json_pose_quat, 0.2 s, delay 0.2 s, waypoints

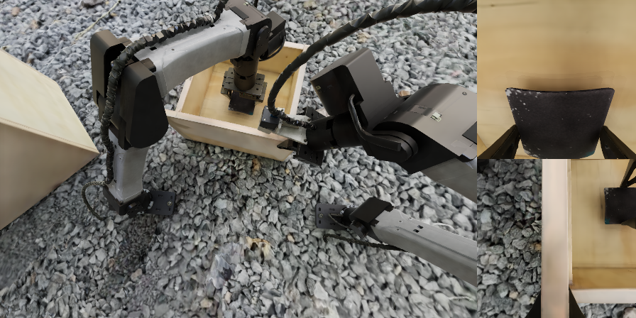R 167 -82 154, 8 51 -86, 99 -16 -1, 15. L 336 25 46, -2 6 -100, -15 -99 -6, 80. Camera 41 -7 557, 19 6 -98, 8 -100 -5
{"right": {"position": [0.167, -0.082, 0.154], "rotation": [0.174, -0.736, -0.623, -0.201], "gripper": 0.015}, "left": {"position": [0.336, 0.025, 0.046], "rotation": [0.030, -0.997, 0.077, 0.010], "gripper": 0.080}}

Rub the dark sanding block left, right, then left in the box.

{"right": {"position": [0.168, -0.083, 0.148], "rotation": [0.170, -0.738, -0.624, -0.194], "gripper": 0.000}, "left": {"position": [0.338, 0.026, 0.030], "rotation": [0.033, -0.997, 0.076, -0.001], "gripper": 0.077}}
